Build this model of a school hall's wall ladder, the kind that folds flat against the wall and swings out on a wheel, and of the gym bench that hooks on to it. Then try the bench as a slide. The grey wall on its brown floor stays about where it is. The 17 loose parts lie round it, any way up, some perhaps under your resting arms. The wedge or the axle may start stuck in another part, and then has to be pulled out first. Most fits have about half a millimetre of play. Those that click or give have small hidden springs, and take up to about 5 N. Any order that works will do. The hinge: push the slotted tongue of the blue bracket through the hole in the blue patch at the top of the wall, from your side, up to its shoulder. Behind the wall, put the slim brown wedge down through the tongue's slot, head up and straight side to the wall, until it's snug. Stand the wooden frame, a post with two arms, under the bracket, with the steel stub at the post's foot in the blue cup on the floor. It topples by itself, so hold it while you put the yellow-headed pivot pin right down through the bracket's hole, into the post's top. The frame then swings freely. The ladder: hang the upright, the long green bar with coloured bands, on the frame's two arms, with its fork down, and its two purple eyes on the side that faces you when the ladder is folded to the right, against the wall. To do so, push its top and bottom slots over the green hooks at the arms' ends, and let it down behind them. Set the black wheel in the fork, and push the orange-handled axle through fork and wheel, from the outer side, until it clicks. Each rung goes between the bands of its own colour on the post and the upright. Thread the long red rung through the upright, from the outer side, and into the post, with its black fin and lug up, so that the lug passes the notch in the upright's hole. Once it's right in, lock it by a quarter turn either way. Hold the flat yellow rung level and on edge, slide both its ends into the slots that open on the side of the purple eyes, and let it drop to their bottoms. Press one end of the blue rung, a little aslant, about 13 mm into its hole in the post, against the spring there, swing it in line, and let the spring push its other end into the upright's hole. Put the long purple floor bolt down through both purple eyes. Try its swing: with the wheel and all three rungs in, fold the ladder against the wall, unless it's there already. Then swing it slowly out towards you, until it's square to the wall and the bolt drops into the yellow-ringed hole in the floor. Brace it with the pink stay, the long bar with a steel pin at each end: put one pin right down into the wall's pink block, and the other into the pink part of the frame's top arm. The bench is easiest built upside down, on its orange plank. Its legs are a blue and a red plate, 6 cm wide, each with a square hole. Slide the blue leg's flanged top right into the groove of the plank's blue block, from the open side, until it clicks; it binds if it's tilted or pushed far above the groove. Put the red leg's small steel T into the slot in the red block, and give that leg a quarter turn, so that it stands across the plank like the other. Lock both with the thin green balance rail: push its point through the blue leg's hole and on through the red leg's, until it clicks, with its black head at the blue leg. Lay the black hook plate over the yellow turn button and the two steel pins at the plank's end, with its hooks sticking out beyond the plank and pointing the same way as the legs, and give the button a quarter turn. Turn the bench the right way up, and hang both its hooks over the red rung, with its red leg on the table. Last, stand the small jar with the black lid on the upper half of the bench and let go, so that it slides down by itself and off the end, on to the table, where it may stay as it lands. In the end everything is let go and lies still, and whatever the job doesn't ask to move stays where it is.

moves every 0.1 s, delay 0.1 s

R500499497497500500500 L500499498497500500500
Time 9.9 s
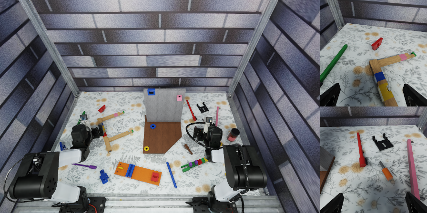C550 R570705378503545589600500497095 L408698377488541591599499514094

R500498494495500500500 L500498495495500500500
R500486494494500500500 L500486494494500500500
R500471496495500500500 L500470496495500500500
R500459496494500500500 L501454497495501500500
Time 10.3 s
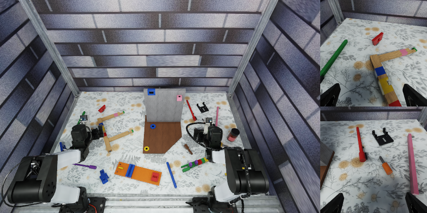C550 R570703375503550586600500497095 L408696376488546588599499514094

R499457494491500501500 L503451494492501499500
R498466488483500501500 L505459489484502499500
R497476483477500501500 L506469485478503499500
R497482478472500501500 L506480479472503499500
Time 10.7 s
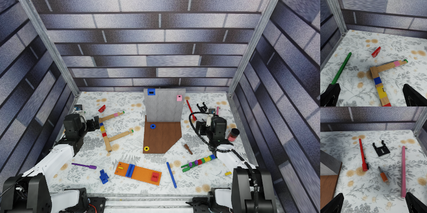C550 R570686376503555583600499497095 L408676377488549586599499514094

R497483474469500501500 L507488473468503499500
R496475471469500501500 L509488467466504499500
R496469469470500501500 L510488465465505499500
R496466465471500501500 L512484462467506499500
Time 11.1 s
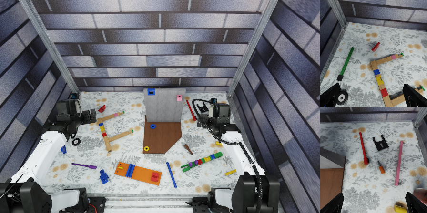C550 R570673373502572569600499498095 L409665374490568573599501512094

R496464462473499501500 L513479460469506499500
R496463460476499501500 L514476459473506499500
R495463460479499501500 L514474459476506499500
R495469461481498501500 L512478460480506499500
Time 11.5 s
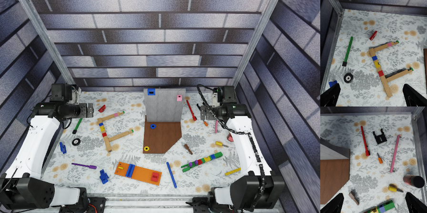C550 R570656367502582557600499498095 L412653367494581558600502508094

R495472463484498501500 L511480462482505499500
R495479467487498501500 L510485466485505499500
R494482472489498501500 L509487472488504500500
R494488479492498501500 L507493478491504500500
